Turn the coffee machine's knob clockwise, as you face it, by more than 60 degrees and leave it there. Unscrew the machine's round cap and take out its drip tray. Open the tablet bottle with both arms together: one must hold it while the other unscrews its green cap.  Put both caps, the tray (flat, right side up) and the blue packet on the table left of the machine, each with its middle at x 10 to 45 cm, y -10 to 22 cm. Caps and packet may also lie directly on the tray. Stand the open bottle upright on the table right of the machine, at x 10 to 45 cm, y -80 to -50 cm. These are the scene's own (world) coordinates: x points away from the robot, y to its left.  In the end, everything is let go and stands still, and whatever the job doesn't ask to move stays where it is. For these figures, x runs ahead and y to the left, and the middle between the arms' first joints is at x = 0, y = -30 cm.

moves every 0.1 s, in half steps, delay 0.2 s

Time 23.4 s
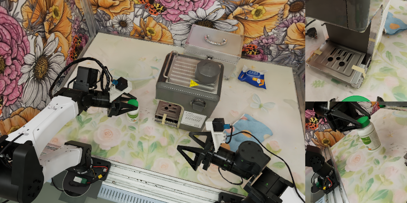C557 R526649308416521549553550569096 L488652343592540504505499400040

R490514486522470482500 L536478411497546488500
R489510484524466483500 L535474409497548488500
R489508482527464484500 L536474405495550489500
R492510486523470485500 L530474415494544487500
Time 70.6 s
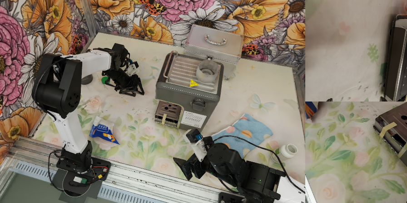C557 R529663305444560558575506566096 L490679372554583491580445475046

R535500507512512497500 L554504477487498489500
R533500507512512497500 L548508478487500489500
R531500508510510497500 L546508477489500489500
R525496510510510497500 L540508479489500491500
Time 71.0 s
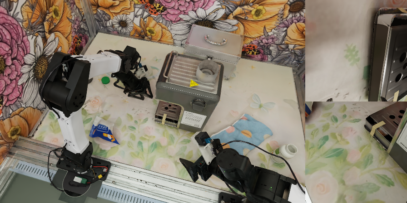C557 R534663304446557562577504564096 L498680370555582487579444477046

R523496508510508497500 L534506480489500491500
R521498509510508497500 L531506477490502492500
R521498509510508499500 L529508476490502492500
R519498509510508499500 L529506476490502492500
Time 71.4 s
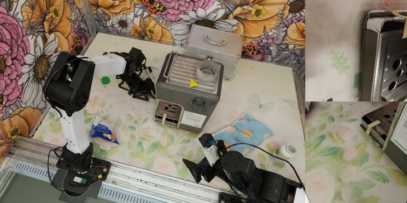C557 R536662304446556563577503563096 L502681369556582487579443477046

R519496509510508499500 L527506476490502492500
R515494510508508498500 L519506478488502493500
R513494511508508498500 L515506479488502493500
R510494512508508498500 L511502480490502492500
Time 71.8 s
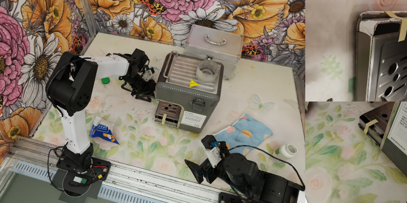C557 R538663303446555564578502563096 L504682369556582487578442477046

R510492512508508500500 L511498480490502492500
R510492512508508500500 L511498480490502492500
R508492512506508500500 L511498478490502492500
R507492511506506500500 L511498478490502492500
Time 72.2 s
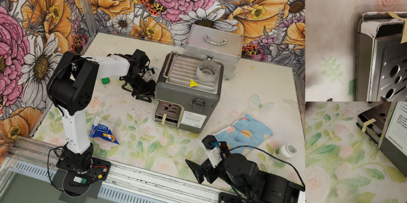C557 R538663304448555565578501562096 L504683369556582486579442478046

R507492511506506500500 L511498478490502492500
R507492511506506500500 L511498478490502492500
R507492511506506500500 L511498478490502492500
R505492511506506500500 L509500479490502494500
R505492509506506500500 L507502481493502496500
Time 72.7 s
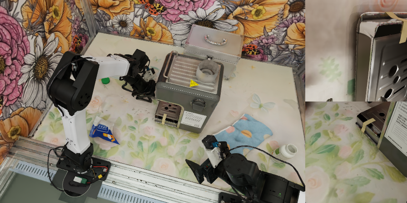C557 R538663304448555565578501562096 L505682369557581486578442478046

R504492507506504500500 L507502481493504496500
R502492508505504503500 L505502482493504496500
R502492506 L505502482493502496500
R502494506 L505502482493502496500
